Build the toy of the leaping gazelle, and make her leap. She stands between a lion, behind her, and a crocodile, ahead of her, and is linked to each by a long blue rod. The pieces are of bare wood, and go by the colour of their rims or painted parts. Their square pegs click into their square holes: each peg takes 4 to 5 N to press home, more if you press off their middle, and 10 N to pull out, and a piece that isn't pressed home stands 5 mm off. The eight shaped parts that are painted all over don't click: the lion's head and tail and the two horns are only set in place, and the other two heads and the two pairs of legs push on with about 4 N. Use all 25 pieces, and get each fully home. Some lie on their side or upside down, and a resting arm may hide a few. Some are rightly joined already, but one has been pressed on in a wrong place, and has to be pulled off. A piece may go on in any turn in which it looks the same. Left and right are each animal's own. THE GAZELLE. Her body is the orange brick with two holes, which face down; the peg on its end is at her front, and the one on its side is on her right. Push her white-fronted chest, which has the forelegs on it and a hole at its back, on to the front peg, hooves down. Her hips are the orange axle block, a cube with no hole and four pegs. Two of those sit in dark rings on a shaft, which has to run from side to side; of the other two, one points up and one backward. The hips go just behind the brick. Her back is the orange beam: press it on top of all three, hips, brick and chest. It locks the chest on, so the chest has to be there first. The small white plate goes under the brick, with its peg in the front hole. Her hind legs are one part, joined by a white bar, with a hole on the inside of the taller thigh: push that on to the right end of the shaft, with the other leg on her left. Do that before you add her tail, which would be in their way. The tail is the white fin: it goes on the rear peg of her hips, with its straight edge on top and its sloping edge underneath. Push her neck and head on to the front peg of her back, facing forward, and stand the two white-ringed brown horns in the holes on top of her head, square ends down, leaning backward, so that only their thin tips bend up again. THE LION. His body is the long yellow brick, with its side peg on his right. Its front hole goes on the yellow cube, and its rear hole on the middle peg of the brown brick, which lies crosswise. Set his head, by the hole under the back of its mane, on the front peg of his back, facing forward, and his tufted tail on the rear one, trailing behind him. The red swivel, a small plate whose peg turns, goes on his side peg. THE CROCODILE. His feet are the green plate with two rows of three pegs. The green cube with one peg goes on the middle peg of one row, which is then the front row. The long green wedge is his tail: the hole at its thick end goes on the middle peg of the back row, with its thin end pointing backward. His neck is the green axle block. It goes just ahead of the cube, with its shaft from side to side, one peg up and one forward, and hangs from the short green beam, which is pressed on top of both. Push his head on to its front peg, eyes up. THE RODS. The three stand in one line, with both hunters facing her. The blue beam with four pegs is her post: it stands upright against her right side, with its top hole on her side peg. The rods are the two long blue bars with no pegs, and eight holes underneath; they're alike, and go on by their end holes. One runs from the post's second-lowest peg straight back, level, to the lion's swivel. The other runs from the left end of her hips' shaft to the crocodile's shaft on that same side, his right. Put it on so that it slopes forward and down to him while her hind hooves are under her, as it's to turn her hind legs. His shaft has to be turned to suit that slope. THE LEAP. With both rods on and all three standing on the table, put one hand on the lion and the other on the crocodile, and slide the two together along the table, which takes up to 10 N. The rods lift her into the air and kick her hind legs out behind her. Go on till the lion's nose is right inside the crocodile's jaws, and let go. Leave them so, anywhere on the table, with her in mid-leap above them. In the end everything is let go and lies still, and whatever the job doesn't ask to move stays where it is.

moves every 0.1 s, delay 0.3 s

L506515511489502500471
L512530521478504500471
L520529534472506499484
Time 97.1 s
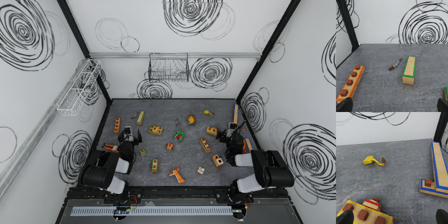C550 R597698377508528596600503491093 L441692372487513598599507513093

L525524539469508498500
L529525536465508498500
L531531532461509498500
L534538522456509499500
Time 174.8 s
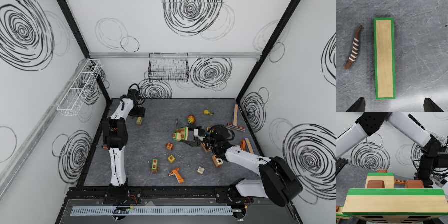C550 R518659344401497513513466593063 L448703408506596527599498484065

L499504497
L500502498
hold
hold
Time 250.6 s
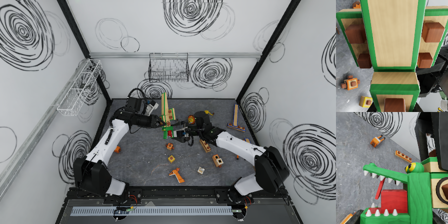C550 R505669354408537515489440579067 L495656358582554518556430456032

R501503498 L500499503
R501504499 L500499503
R501504499 L500499503
R508503498498499498500 L500499503
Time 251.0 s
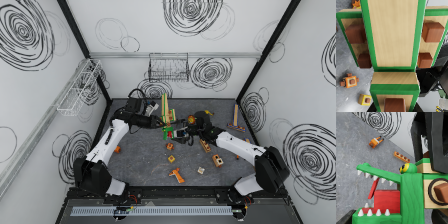C550 R505668354408535516490439578083 L495657357582554517556429457032

R515503497497499497500 L500498503501499499490
R521500495497498497500 L500499503
R525499494498499497500 L499500503
R524500496498500497500 L497503503501498503490
R521502496498500497500 L495506503502499505490
R514508497497500497500 L487517517509501516490
R508516496495499496500 L478527532517504526490
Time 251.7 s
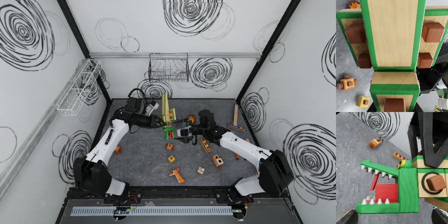C550 R511663354407534517491437577083 L495656357583553517554428456032

R505520495494499495500 L469535545522509535490
R504519496494499495500 L462540549525513541490
R504518496494499495500 L456541548523518545490
R504518497494499495500 L450541545521521546490
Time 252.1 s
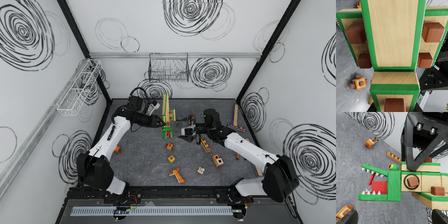C550 R514660354407532519493435576083 L493662364575563518561442446032

R504518496494499495500 L446541541517524546490
R504518496494499495500 L443541535513527547490
R504518496494499495500 L441540530508530546490
R504518496494499495500 L440539526505532546490
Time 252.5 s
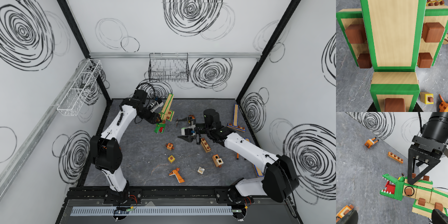C550 R514660354407532519493435576083 L487672377555581520563476426032

R504518496494499495500 L438537520500534545490
R503516497495499496500 L436535516496535544490
R502514498496499497500 L436532512492536543490
R501510499497499498500 L436530509489536542490
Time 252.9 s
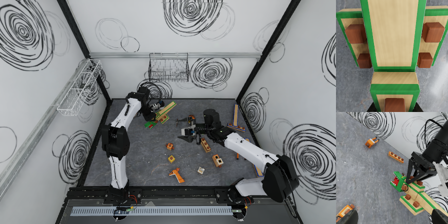C550 R514661353407533518492436577083 L474686390523596518535509407032

R500508500497500498500 L440528507488533537490
R500507500497500498500 L445526506487529534490
R500507500 L456524504490519525490
R499506500 L465523503493511519490
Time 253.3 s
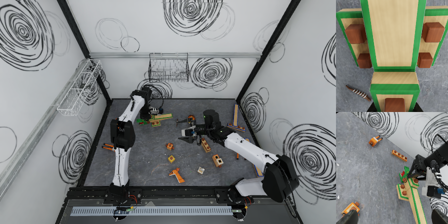C550 R515663353408535517491438578083 L462696398495599513495512401032

R499505501 L473519497494504513490
R499505501 L478517494495501510490
R499505501 L480515491495499508490
R499505501 L480512490495498508490
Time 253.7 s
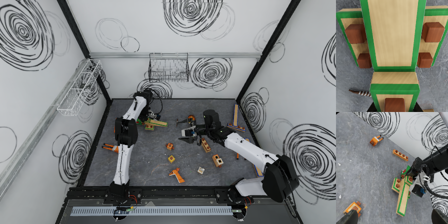C550 R515663352408536517490438578083 L456703401482598510476506403032

R499505501 L481507492496497508490
R499505501 L481503493497497507490
R499505501 L481503493497497507490
R499504501 L481503492497497507490
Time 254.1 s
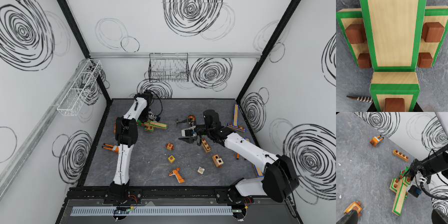C550 R515663352408536516490439578083 L456706401482598509474504403032

L481503492496497507490
L481503491496497507490
L481502491496497507490
L481503491496497507490
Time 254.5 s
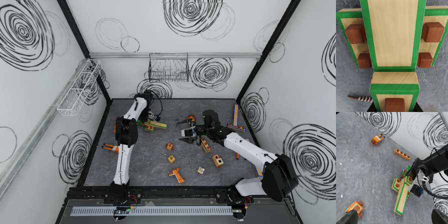C550 R515665353408537516490440579083 L456707401482598509474504404032

L481503491496496507490
L481503491496496507490
L481503491496496507490
L481503491496496507490
L481503491496496507490
L483503491496497507490
L487503492496498506490
L494503493497499504490
L498502495498499502490
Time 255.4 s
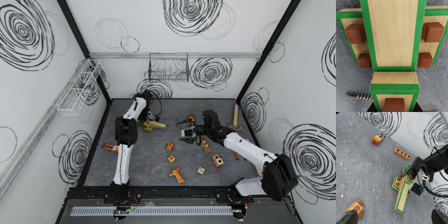C550 R515665353408537516490440579083 L453707401479597509475504403032

L499503496
L499502496
L499502496
L499502496
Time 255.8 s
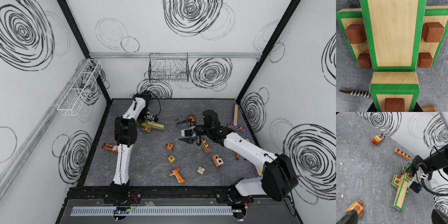C550 R515665353408537516490440579083 L451707400476597507476501403032

L499502496
L499502497
L499502497499499501534
L499501497499499501534
L499501497499499501524
L499501497
L499501497
L499501497
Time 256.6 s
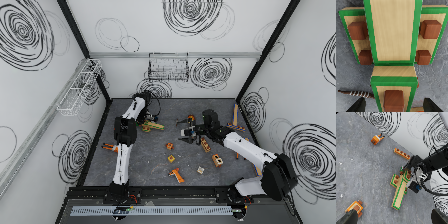C550 R515665353408537516490440579083 L451707400476597507476501403065

L499501497
L504492493497500501500
L508483489495500500500
L511473491499493498500
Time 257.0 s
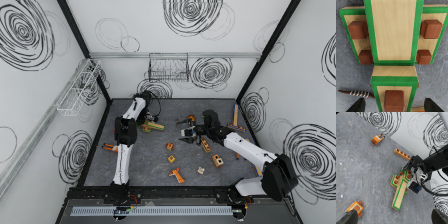C550 R515665353408537516490440579083 L451707400476597507477501403065

L512470496503487497500
L511478496506472495500
L509486497509460492500
L506496494509451490500
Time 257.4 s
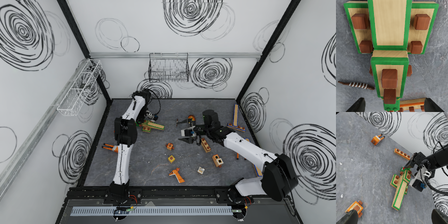C550 R515665353408537516490440579083 L451699399475597506483502402065

L505500493509446489500
L504498492509442489500
L502493493510440489500
L501489493511440489500
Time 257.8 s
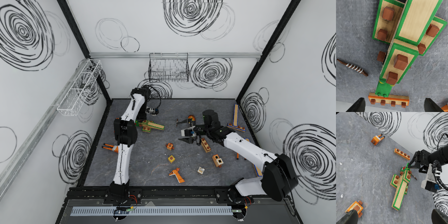C550 R515665353408537516490440579083 L452697398478597505523510403065

L502486492511440490500
L503483494512439490524
L504481497513439491524
L504483498512439491513
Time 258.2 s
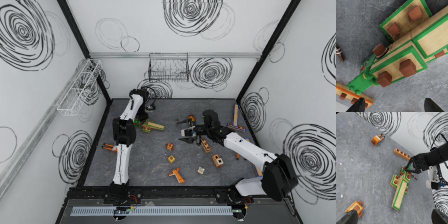C550 R515665353408537516490440579083 L451699394483598498573511433065

L503484499511439491500
L503485500510439491500
L503485499509438492500
L503484499508438492500
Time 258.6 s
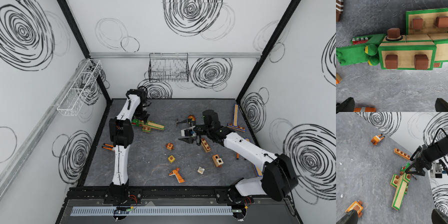C550 R515665353408537516490440579083 L450697391489599496598510485088

L503484498507439493500
L503486501505439493500
L502488503504439494500
L503495514502440494500
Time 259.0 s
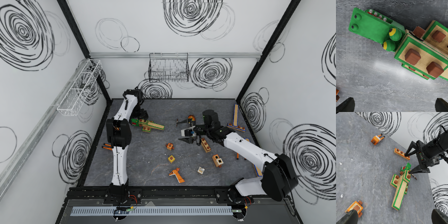C550 R515665353408537516490440579083 L450696388496600494590506543088

L503501524501441495500
L502510534502452495500
L501522534500462495500
L501520519498476496500
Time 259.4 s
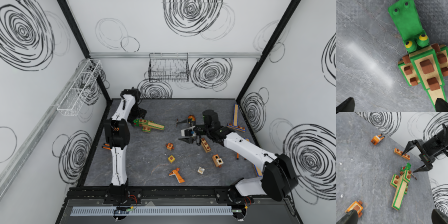C550 R515665353408537516490440579083 L450694390502600496557502582088

L501510510498486497500
L502500502499494498500
L502496502501497499500
hold
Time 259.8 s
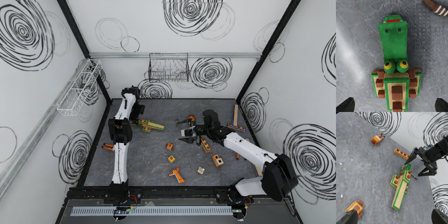C550 R515665353408537516490440579083 L450700399506600498525501597088

hold
hold
L504508501500501499500
L506516502501503499500
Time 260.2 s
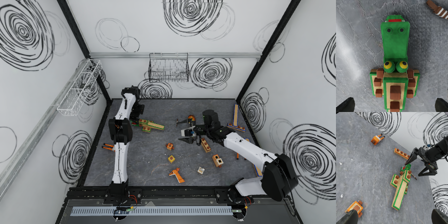C550 R515665353408537516490440579083 L450699400507600498521500598088

L506521503502503499500
L507516507504503499500
L506505512508503499500
L505498514510503499500
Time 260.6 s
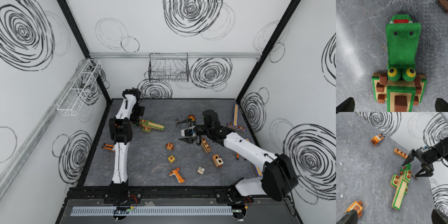C550 R515665353408537516490440579083 L450707397506599492520507598088

L505497511508502499500
L505495510508502499500
L506494510508502499500
L506495508507502500500
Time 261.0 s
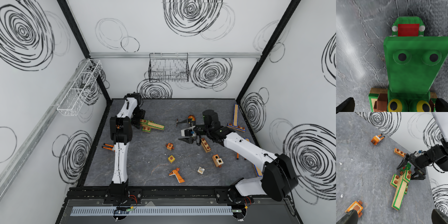C550 R515665353408537516490440579083 L450713397507599492520507598088

L506494509506502500500
L506492509506502500500
L506490508506502500500
L506490507505502500500
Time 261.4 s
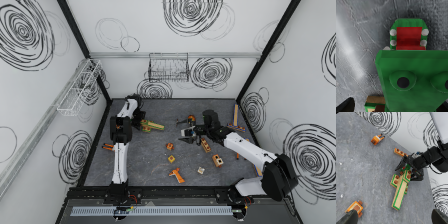C550 R515665353408537516490440579083 L450716398507600493520505598088

L506490506505502500500
L506489506505502500500
L506489506505502500500
L505488505505502500500
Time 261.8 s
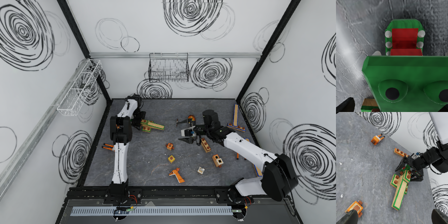C550 R515665353408537516490440579083 L450717398507600494520504598088

L505488505505502500500
L505487505504502500500
L505486506505502500500
L505485507505502500500
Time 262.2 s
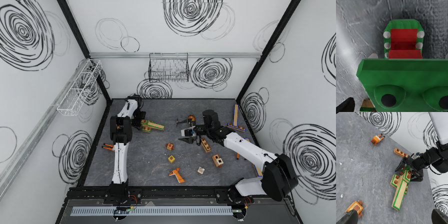C550 R515665353408537516490440579083 L450717398507600494520504598088

L505485506505502500500
L505485506505502500500
L506485506505502500500
L505485506505502500500
L505485506505502500500
L505485506505502500500
L505485507505502500500
L506485506505502500500
L505486506505502500500
L504486506505502500500
L503488506504502500500
L503489506504502500500
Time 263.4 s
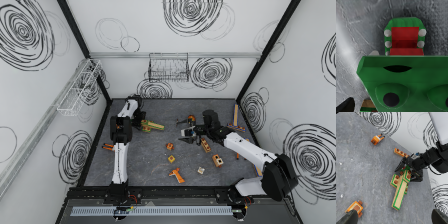C550 R515665353408537516490440579083 L451717398507600495521504598088

L503489506504502500500
L503489506504502500500
L503489506504502500500
L502492504503501500500
L500497501501500500500
L499501500500500500500
L499502500
hold
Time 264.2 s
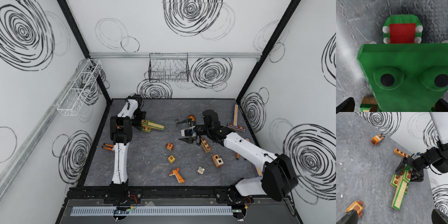C550 R515665353408537516490440579083 L451716399507600495521503598088

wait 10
L500501498
L500501498
hold
hold
L501497501
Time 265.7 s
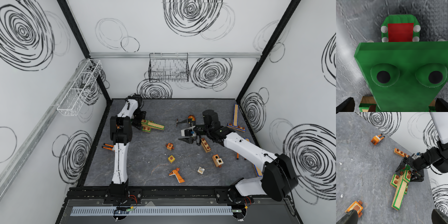C550 R515665353408537516490440579083 L451716399507600496521503598089

L502494502502501500500
L502491504503501500500
L502489505503502500500
L502489505503501500500
L502489505503501500500
L502489505503501500500
L502489504503501500500
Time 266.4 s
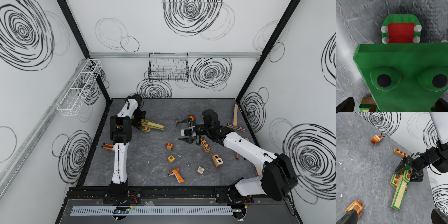C550 R515665353408537516490440579083 L451716399507600496522503598089

L502489504503501500500
L502489504503500500500
L502489504503500500500
L502489504503500500500
L502489504
L502489504503500500500
L502490504
L501492504
L501496502
hold
L500502498
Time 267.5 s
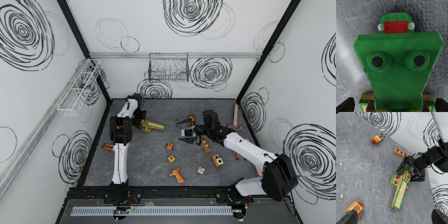C550 R515665353408537516490440579083 L452714400507600499523500597089

L500502498
L500502498
L500502498
L500502498
L500502498
L500502498
L500502498
L500502498
L499502498
L499502498
L499501498499500500460
L499501498499500500460
L499502498499500500475
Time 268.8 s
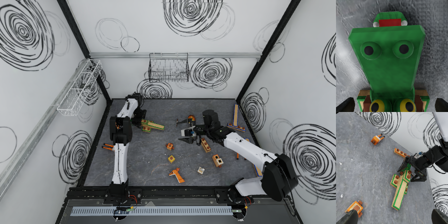C550 R515665353408537516490440579083 L452713400507600499523499597089

L499502499499500500487
L499502499499500500488
L499502499499500500488
L499502499
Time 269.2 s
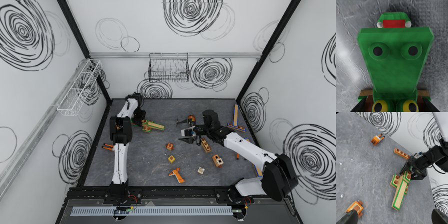C550 R515665353408537516490440579083 L452713400507600499523499597058

L499502499
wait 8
L500502500501500507490
L499502500502499513490
L498502500503499519490
L498502500505499522490
L498501501506499523490
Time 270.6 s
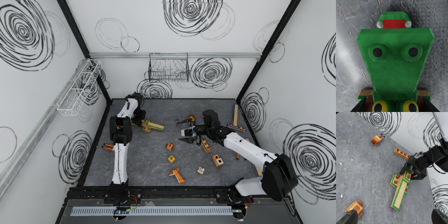C550 R515665353408537516490440579084 L452713400505600499523500597058

L498501501506498523490
L498502500505498523490
L497503500505498523490
L496503500505499524490
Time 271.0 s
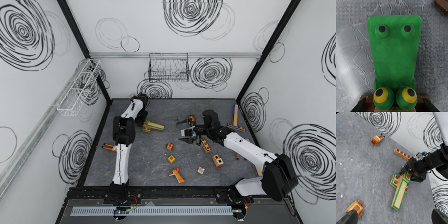C550 R515665353408537516490440579084 L452713400482598503523501597058

L495503500505499525490
L493504501506498526490
L491505501506498527490
L490508500503498521490
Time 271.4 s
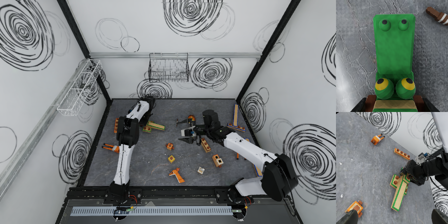C550 R515665353408537516490440579084 L453712400463592509524500597058

L489508499502497515490
L489507499501497509490
L491505499501498507490
L492504499500499506490
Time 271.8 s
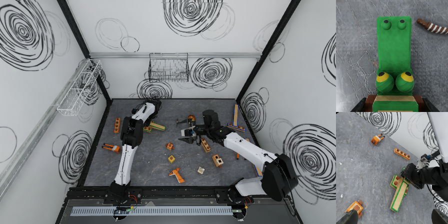C550 R515665353408537516490440579084 L453712400449585513524500597058

L492505499500499506490
L492505499500499506490
L492505499500499506490
L492505499500499506490
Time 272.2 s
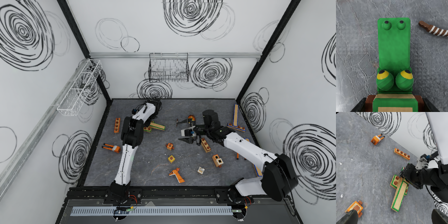C550 R515665353408537516490440579084 L453713400447584513523499597058

L492505499500499506490
L493505499500500506490
L495505499500500504490
L497503500
L499502500
hold
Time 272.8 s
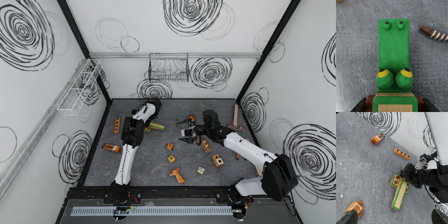C550 R515665353408537516490440579084 L451713400444582513522500598058

L500502500
hold
hold
hold
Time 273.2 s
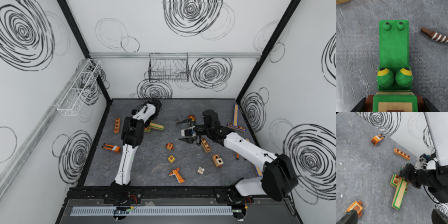C550 R515665353408537516490440579084 L451713400443581513522500598058

hold
hold
hold
hold
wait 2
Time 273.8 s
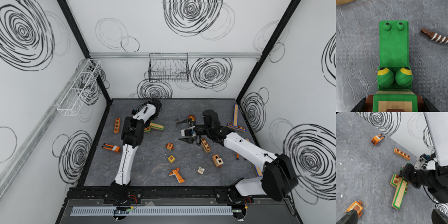C550 R515665353408537516490440579084 L451713400442580513522500598058

L501501500499500499534
L501502500499500499534
L502501500499500499523
L502501500
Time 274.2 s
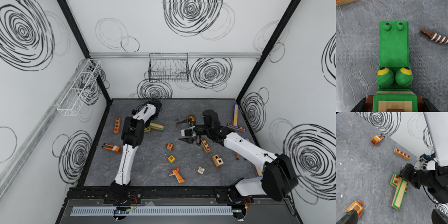C550 R515665353408537516490440579084 L451713400442580513522500598063

L502501500
hold
R506507508486508499479 L505493494498499500500
R512513516472517497479 L508484489496499501500
R519518525461526497488 L515474488496499501500
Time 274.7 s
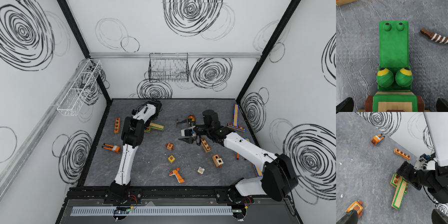C550 R515665353408537516490440579084 L451713400442580513522500598091

R524521530455531497500 L521468488497499501500
R528522530453534498500 L523470490498500500500
R529522530453535499500 L520475491499500500500
R531522528454536500500 L512486493
